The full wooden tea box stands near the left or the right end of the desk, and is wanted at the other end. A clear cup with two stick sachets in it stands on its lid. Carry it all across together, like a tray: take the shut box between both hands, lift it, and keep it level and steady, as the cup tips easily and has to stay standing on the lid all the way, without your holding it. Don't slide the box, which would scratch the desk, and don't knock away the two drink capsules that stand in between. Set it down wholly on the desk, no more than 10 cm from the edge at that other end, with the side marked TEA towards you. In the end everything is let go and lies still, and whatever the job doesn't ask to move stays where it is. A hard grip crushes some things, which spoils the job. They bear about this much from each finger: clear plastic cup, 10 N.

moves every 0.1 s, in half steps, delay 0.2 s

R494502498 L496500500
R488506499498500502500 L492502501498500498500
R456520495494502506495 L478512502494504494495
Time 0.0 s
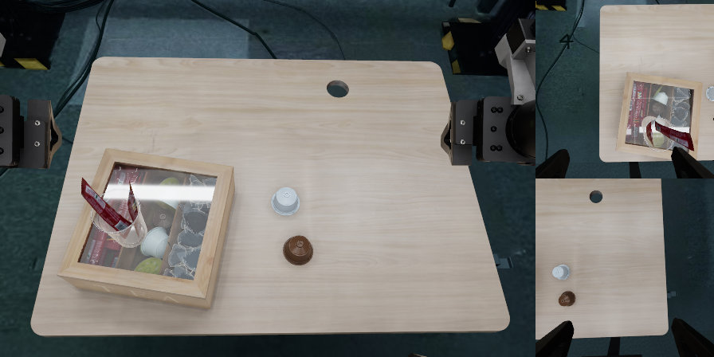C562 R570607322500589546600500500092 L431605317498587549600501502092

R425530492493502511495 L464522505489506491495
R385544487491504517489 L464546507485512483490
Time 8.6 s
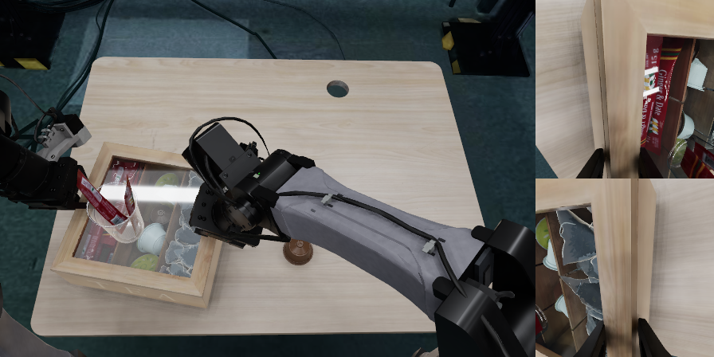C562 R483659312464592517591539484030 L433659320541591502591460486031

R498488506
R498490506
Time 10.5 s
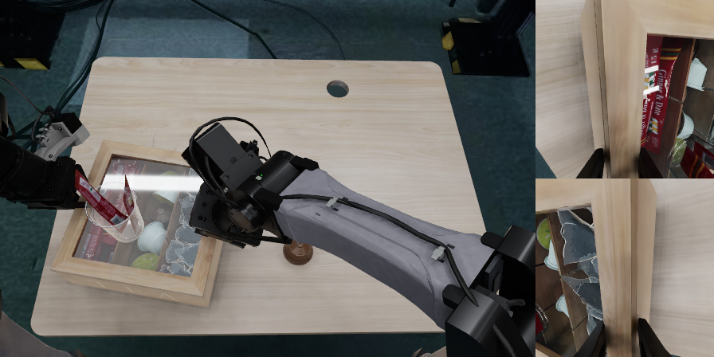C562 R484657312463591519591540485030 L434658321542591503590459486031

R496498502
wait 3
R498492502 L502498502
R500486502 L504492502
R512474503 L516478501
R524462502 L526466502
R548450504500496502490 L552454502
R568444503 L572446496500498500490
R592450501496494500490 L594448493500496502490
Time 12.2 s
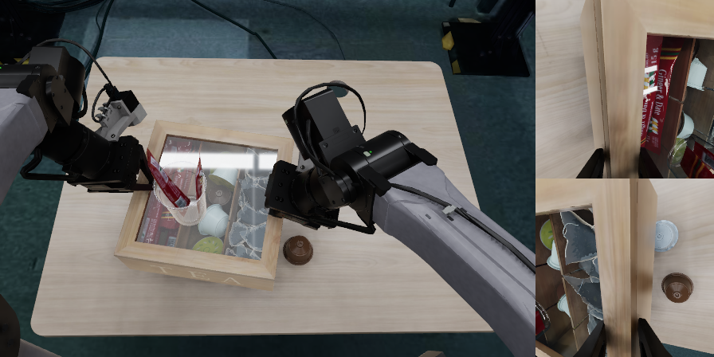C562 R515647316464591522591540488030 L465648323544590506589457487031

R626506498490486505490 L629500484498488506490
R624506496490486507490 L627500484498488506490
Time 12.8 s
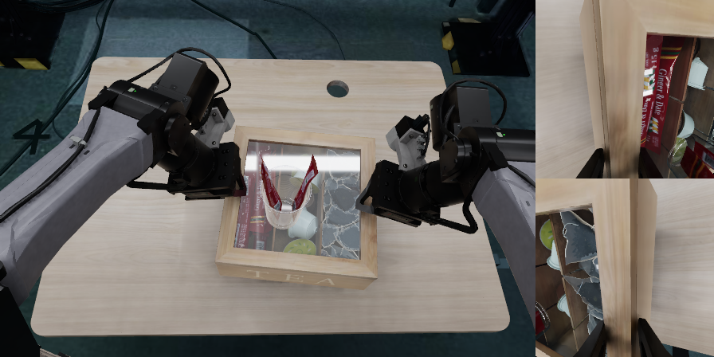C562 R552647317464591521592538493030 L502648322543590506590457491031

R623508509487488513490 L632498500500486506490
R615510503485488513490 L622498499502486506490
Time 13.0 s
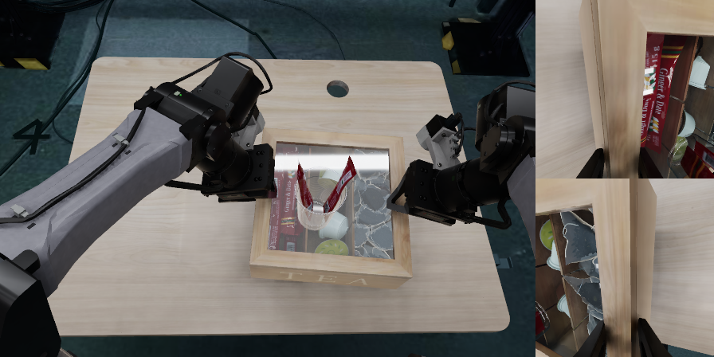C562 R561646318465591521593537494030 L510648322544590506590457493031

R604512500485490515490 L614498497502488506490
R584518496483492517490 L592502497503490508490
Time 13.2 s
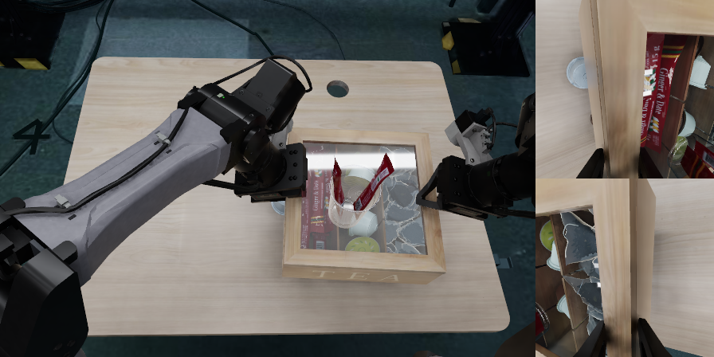C562 R574646320466592521593536497030 L524649322544590507590456496031

R568524493481494519490 L578508498503492508490
R543542487479496520490 L556524494505494508490
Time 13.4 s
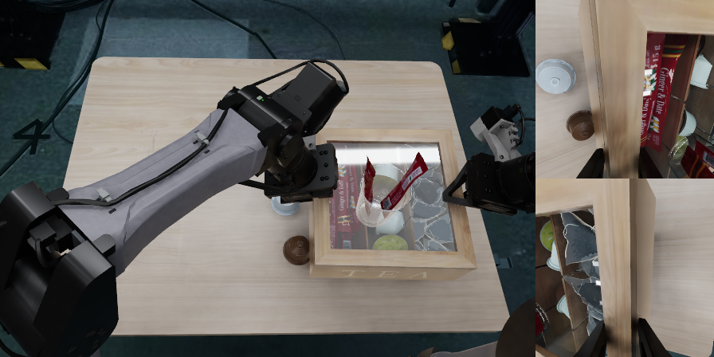C562 R581646321466592521594535500030 L531649322544590507590456497031

R525558484480498522490 L538536493505494508490
R509568481480500522490 L520546494507496508490
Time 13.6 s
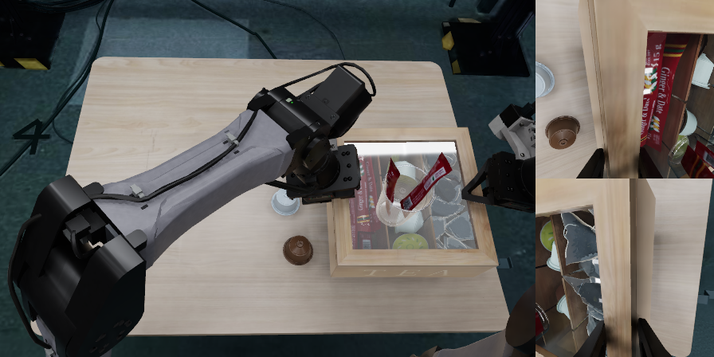C562 R587647322467592521594534502030 L537650322544590507590456498030

R501578484480502522490 L510556499507498508490
R493584483480504524490 L504562500509498507490
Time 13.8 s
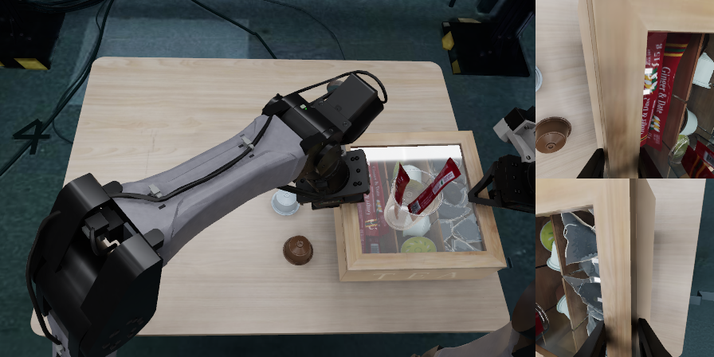C562 R589650322467592520594534503030 L539653321543590506590456500030

R488588481478504524490 L500564498507500508490
R488580479480506524490 L498556498509500507490
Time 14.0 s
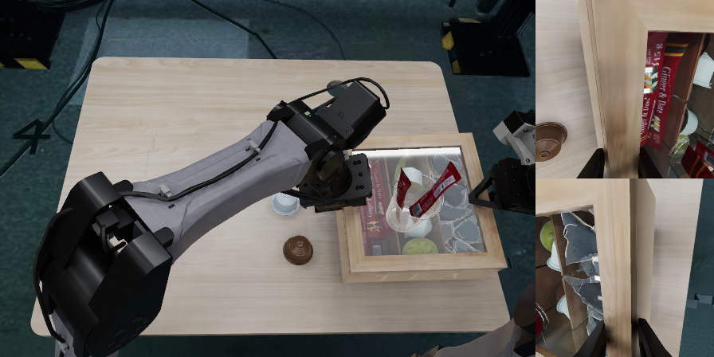C562 R590654323466592520594534504030 L539657321543590506590457501030

R488570479480506524490 L498548500509500507490
R486560477480506522490 L498538500509500507490
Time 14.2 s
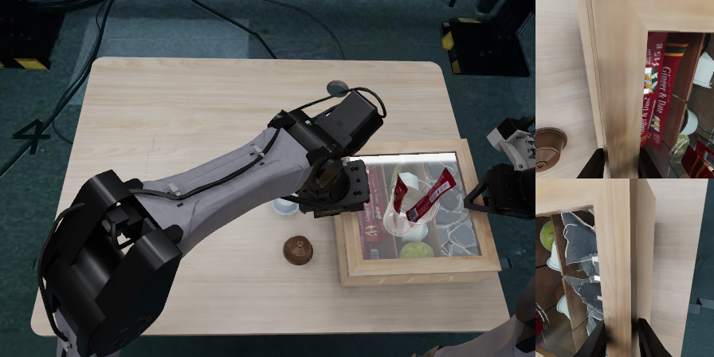C562 R590657323466592519594534504030 L539660321543590506590457501030

R486554477480506524490 L498532500509500507490
R486548475480506524490 L496528498509502507490
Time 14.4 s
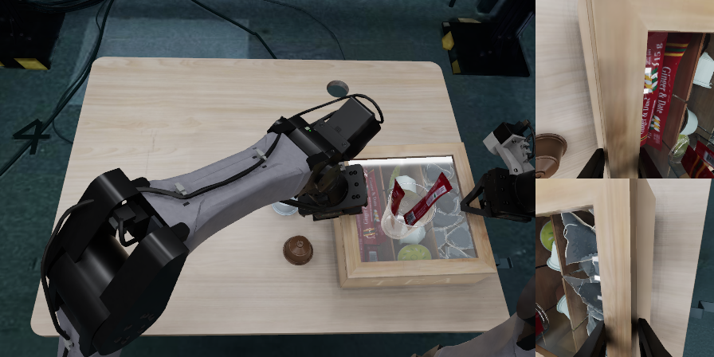C562 R590659323466592520594534504030 L539662321543590506590457501030

R486548475480506524490 L496528498509502507490
R486546475480506524490 L498526498511502507490
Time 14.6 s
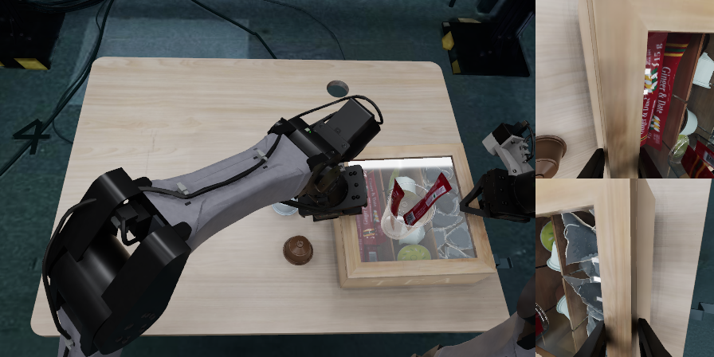C562 R590659323466592520594534504030 L539663321543590506590457502030

R486546473478506524490 L496526498511504507490
R486546473478506524490 L496526498511504507490
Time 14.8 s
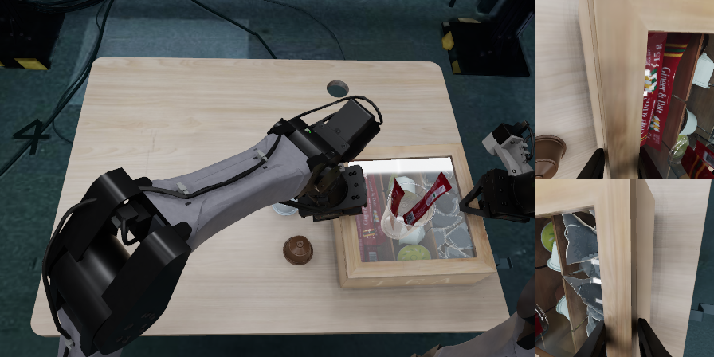C562 R590659323466592520594534504030 L539663321543590506590457502030

R486546473478506524490 L496524498511504507490
R484540473480504522490 L496522496509504507490
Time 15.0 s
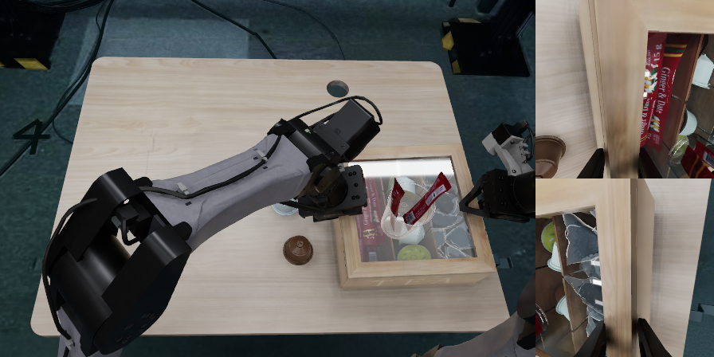C562 R590660323466592520594534503030 L540663322544590506590456503030

R480532477483502519490 L492518497507506510490
R478524478483502515490 L492518495505506510490
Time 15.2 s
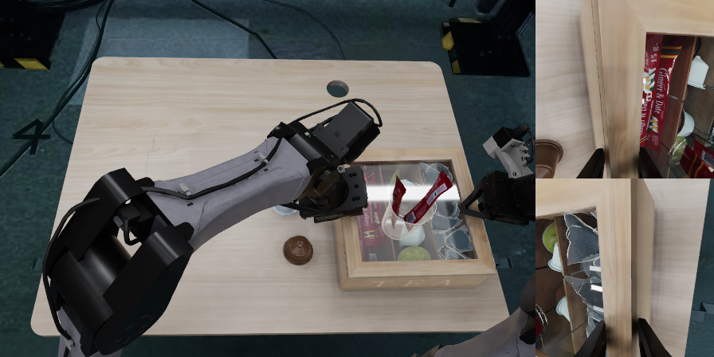C562 R591662323464591519593537501030 L540664322544589508590456502031

R479520482485502511490 L490518495505504508490
R479514482485500509490 L490518495505504508490
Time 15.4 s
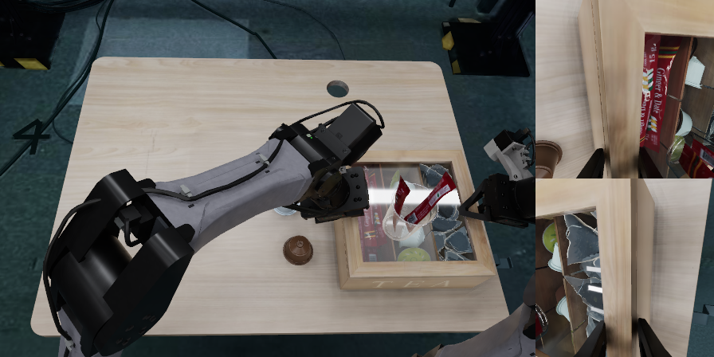C562 R591663322462590519592539501030 L540664322544590509590456502031

R479512482485500509490 L490518495503504508490
R481512481487500509490 L490518495503506508490
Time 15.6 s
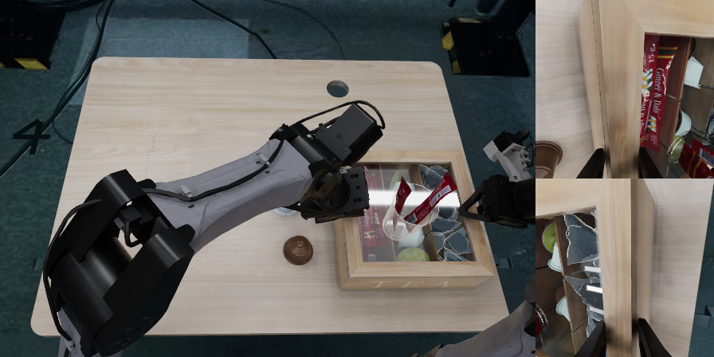C562 R591664322462590519592539501030 L540664322544589509590456501031

R481512481487502509490 L490518495503504508490
R483512481487502509490 L490518495503504508490
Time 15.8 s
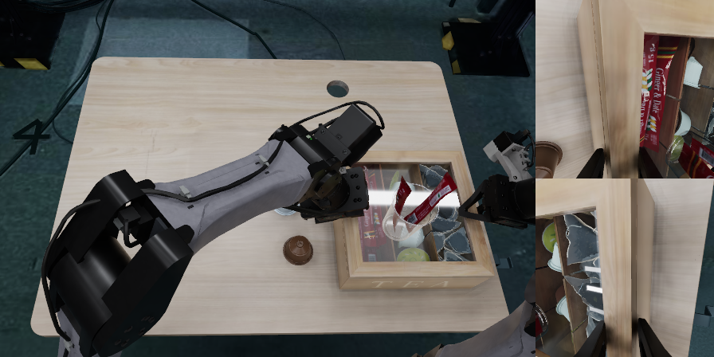C562 R591664322462590519592539501030 L540664322544589509590456501031

R481512481487502509490 L490518495503504508490
R483512481487502509490 L490518495501504508490
R483512481487502509490 L490518495501506508490
R483512481487502509490 L492518495503506508490
R481512481487500509490 L490518495503504508490
R481512481487500509490 L490518495501504508490
R489512491487502509525 L496518496501504508524
R500514500487502509525 L500518500503504508524
R500510500487502507517 L502516500501502508517
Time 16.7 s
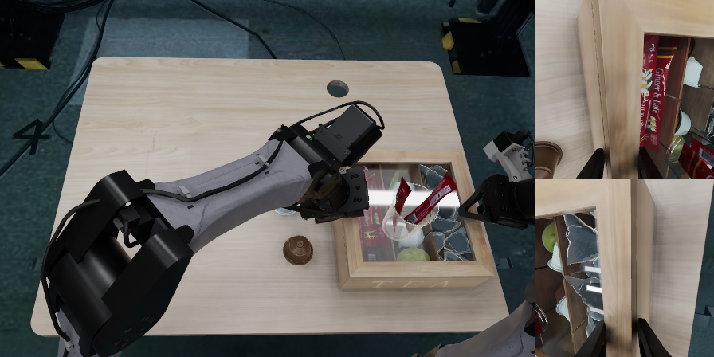C562 R591664322461590518592540501036 L540664322544589509590456500037

R498502496490500503500 L502514500498500506500
R498492498 L502502500500498504500
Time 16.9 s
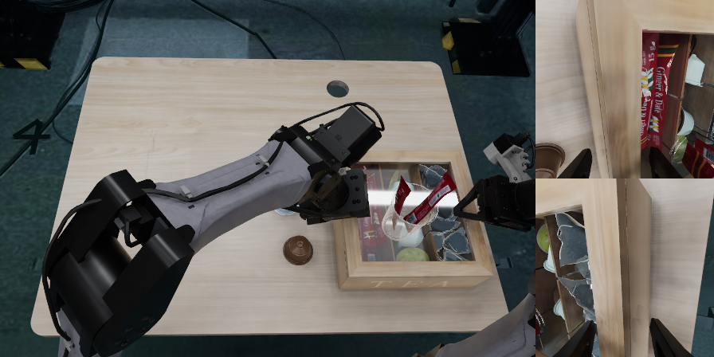C562 R591665323458589516590543498053 L540665322543590509590457498053

R500486498496500498500 L500490500
R510456495502500498500 L494460498506498504500
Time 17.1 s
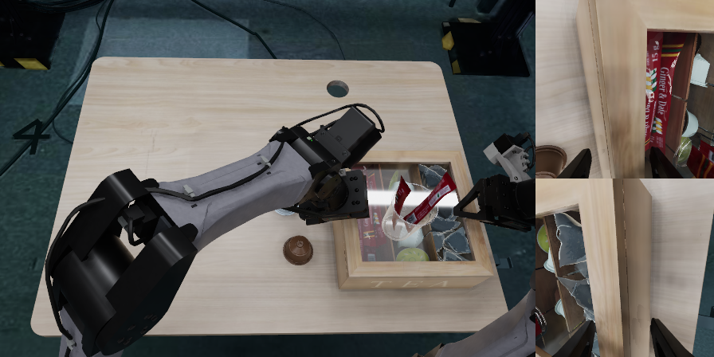C562 R591665323457589516590543498053 L540665322542590509591458498053

R518426495508500497500 L484430497510498503500
R533398489514498497508 L467400492516496503508
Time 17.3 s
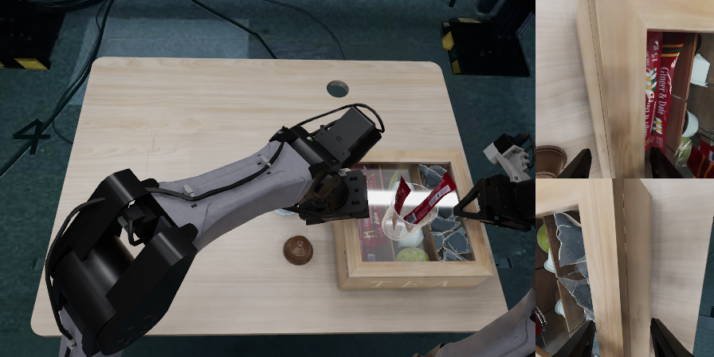C562 R591665323457589516590544498053 L540665322542590509591458498054

R545382481516498499508 L455372489522496500508
R534396475514496499506 L459382491520496498506
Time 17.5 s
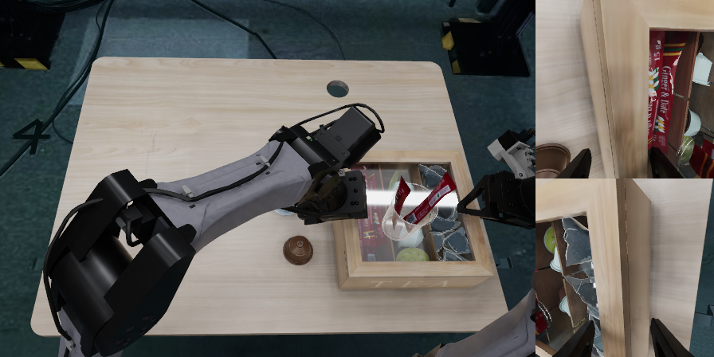C562 R594660323457589519590543499057 L537663321540591510592460497057

R516418475510494499500 L463416489514496501500
R494448478504492502500 L471464488504496506500
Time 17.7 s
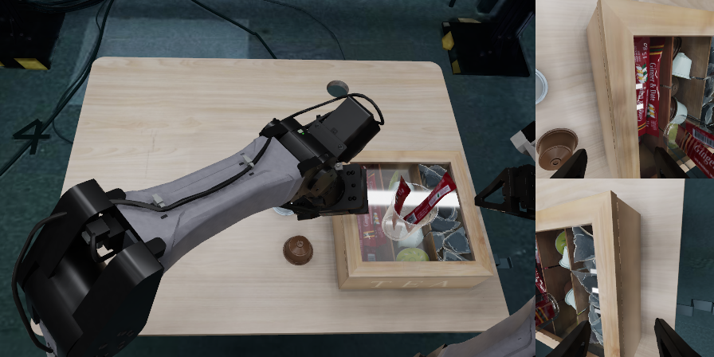C562 R600653323459588524591542500061 L535651321543589517590457493062

R487460483502494500500 L477490492500496506500
R491466489 L483490493500496504500
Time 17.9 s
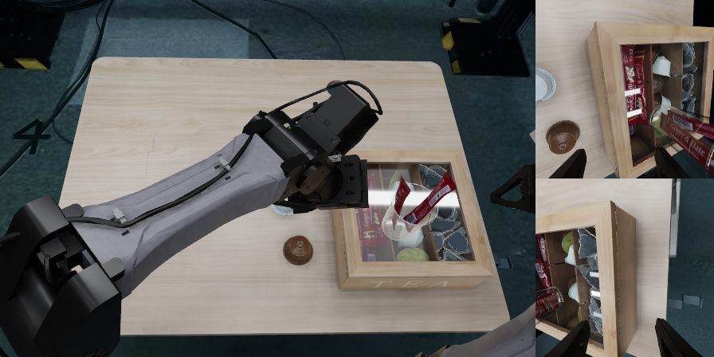C562 R601651322457587524590544501062 L534648321543588519590458492062

R493468490 L490484497
R495468490 L492478499502494500500
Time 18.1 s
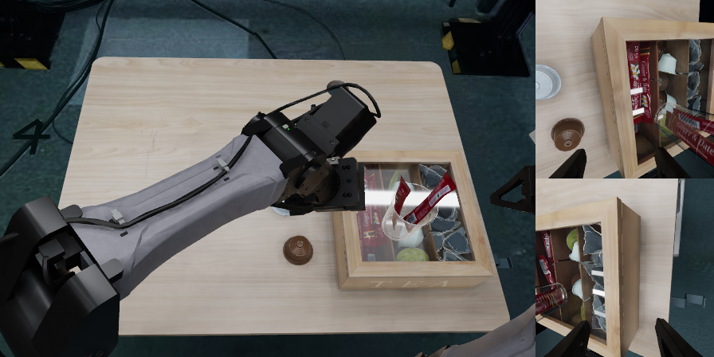C562 R600650321456587524590544502062 L533650320541589518591459492063

R495468490 L492478499502494500500
R497468492 L494478498502494500500
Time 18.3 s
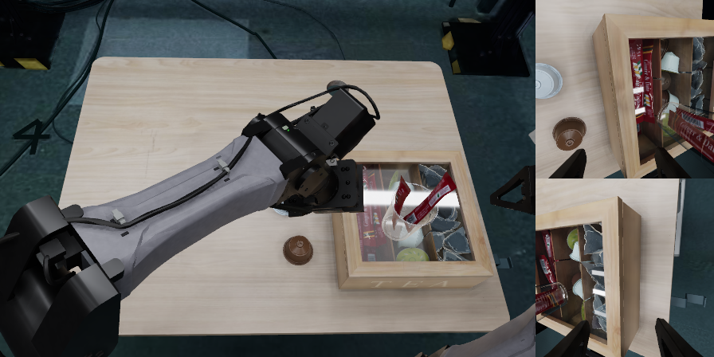C562 R600650321456587523589545502062 L532650320541590518591460492062

R500472494 L498480500
R500482496 L500486502
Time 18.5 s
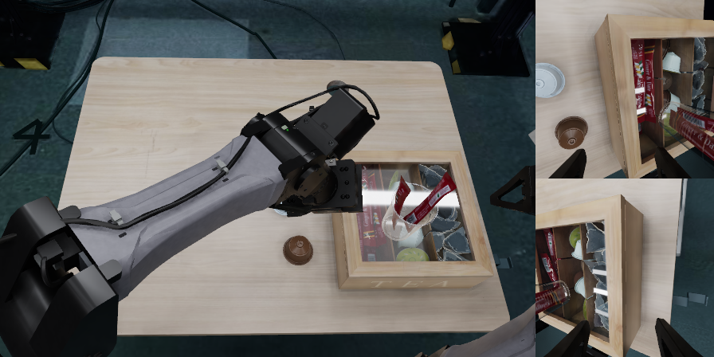C562 R600648321456587524590544503062 L531648320540590519592461492063

R500494498 L504492502
L506492502
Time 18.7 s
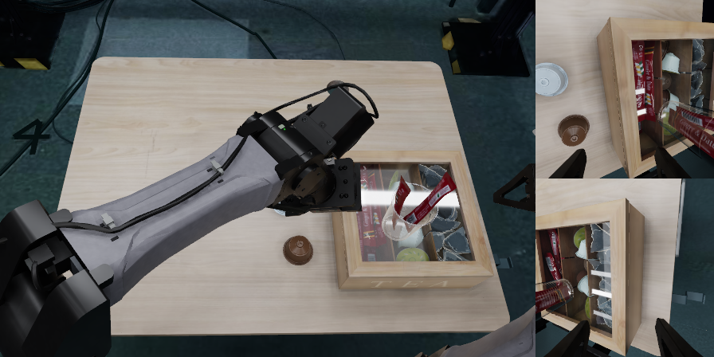C562 R599646320457587525590543504062 L531648319540590519592461493063

R502506500 L508490503
R502504500 L506492504
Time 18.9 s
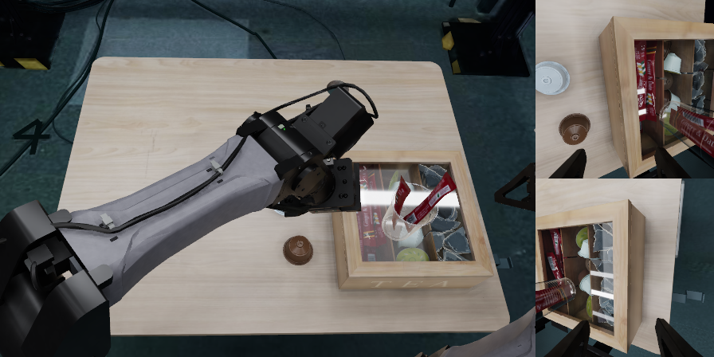C562 R599646320457587525590543504062 L531648319539590519592461494063

R502504500 L506494504
R502504500
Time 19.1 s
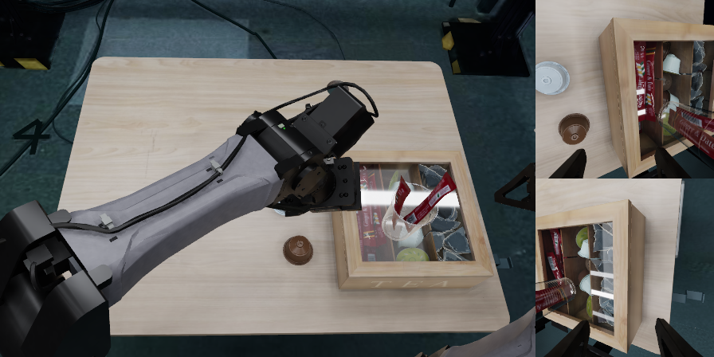C562 R599646320457587525590543504062 L531647320540589520592460494063

R502504500
R502504500
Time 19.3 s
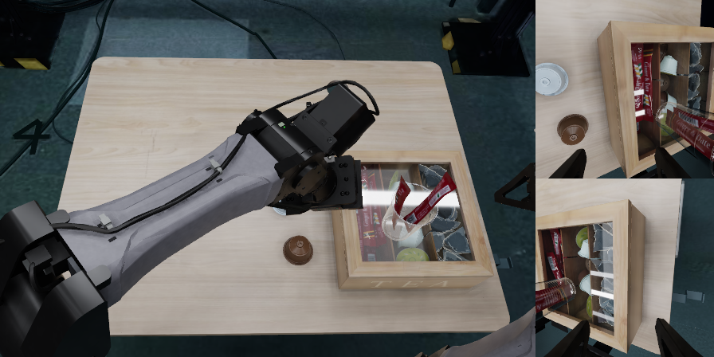C562 R599646320457587525590543504062 L531647320540589520592460494063

R502504500
R502504500
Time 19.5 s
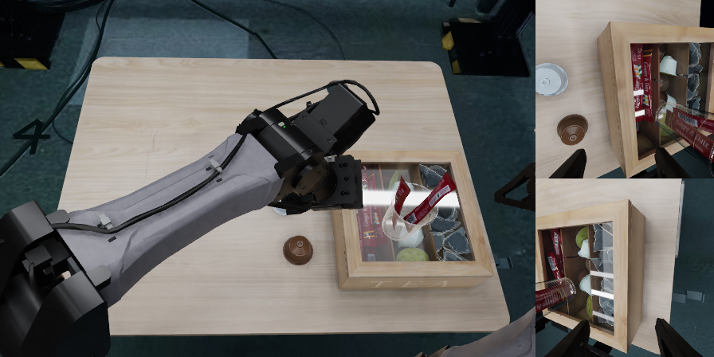C562 R599646320457587525590543504062 L531647320540589520591460494063

R502504500
R502504500
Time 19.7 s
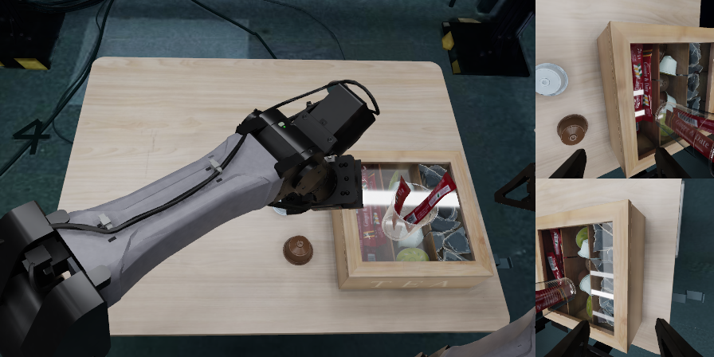C562 R599646320457587525590543504062 L531647320540589520591460494063

R502504500
R502504500
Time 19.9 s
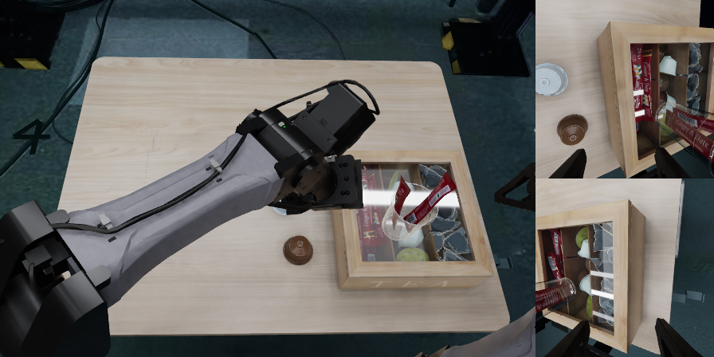C562 R599646320457587525590543504062 L531647320540589520591460494063

R502504500
R502504500
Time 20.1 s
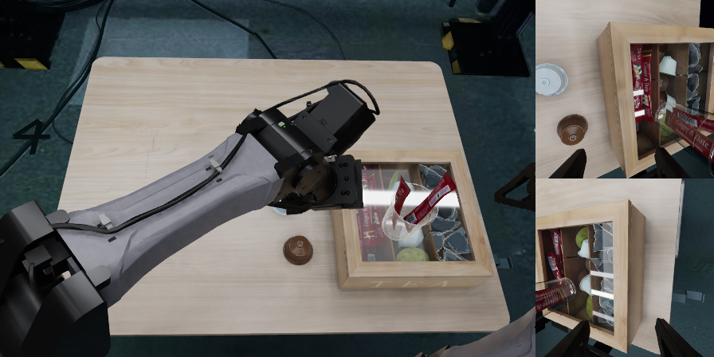C562 R599646320457587525590543504062 L531647320540589520591460494063

R502504500
R502504502
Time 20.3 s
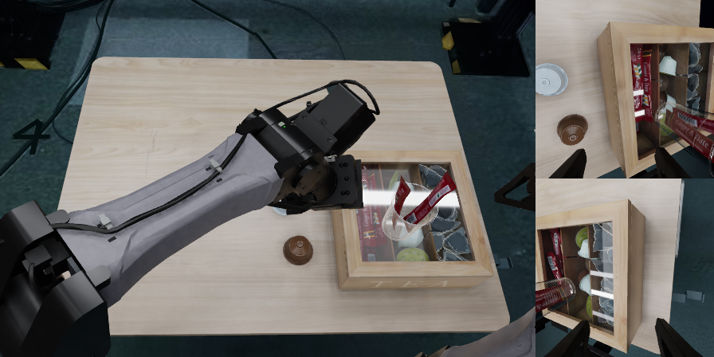C562 R599646320458587525590543503062 L531647320540589520591460494063

done
